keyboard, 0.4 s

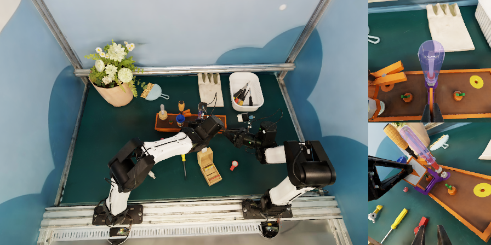R 197 834 421, -84 27 47, 53 57 63, 16. L 78 806 466, 5 58 81, 100 1 -8, 2. Camera 935, 1 87 49, 100 -1 0

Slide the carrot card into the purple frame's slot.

L> x2
